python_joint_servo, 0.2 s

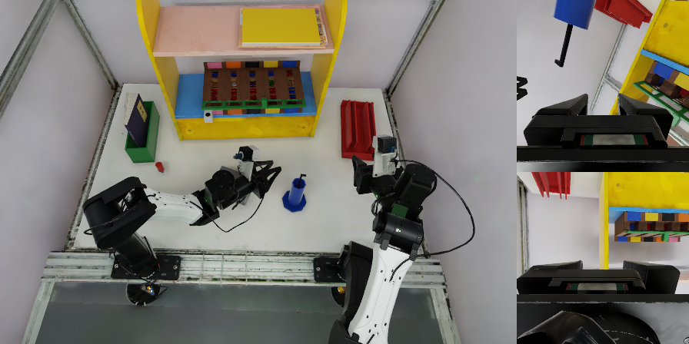R joints -20 30 51 -44 -29 -11, 216 -300 310, 93 17 -33, -17 98 0, 50. L joints -57 93 34 56 -4 -21, 251 -73 198, 60 -80 -4, 75 57 -34, 36. Camera -198 -24 969, 49 -1 -87, 1 -100 1
right.servo_j([-0.350, 0.523, 0.897, -0.770, -0.503, -0.199])
right.gripper.move(0.050)
left.servo_j([-0.994, 1.622, 0.602, 0.980, -0.072, -0.369])
left.gripper.move(0.036)

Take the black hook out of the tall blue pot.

left.servo_j([-0.980, 1.588, 0.597, 0.875, 0.111, -0.155])
